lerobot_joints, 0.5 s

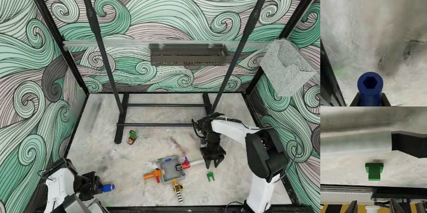R joints 25 114 76 -85 -8 14, 206 -184 72, -52 -7 -85, 14 -99 0, 36. L joints 42 66 31 -67 17 -56, 111 333 55, 5 -35 -93, 99 15 0, 20. Camera -52 74 844, 63 -1 -78, -1 -100 1
{"right_j1.pos": 25.2, "right_j2.pos": 113.7, "right_j3.pos": 76.5, "right_j4.pos": -84.7, "right_j5.pos": -8.4, "right_j6.pos": 13.6, "right_grip.pos": 37, "left_j1.pos": 42.2, "left_j2.pos": 66.4, "left_j3.pos": 31.1, "left_j4.pos": -66.6, "left_j5.pos": 17.4, "left_j6.pos": -56.0, "left_grip.pos": 20}

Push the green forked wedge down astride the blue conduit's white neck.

{"right_j1.pos": 25.4, "right_j2.pos": 113.5, "right_j3.pos": 75.9, "right_j4.pos": -83.0, "right_j5.pos": -8.5, "right_j6.pos": 13.6, "right_grip.pos": 37, "left_j1.pos": 42.2, "left_j2.pos": 66.4, "left_j3.pos": 31.1, "left_j4.pos": -66.5, "left_j5.pos": 17.4, "left_j6.pos": -56.0, "left_grip.pos": 0}
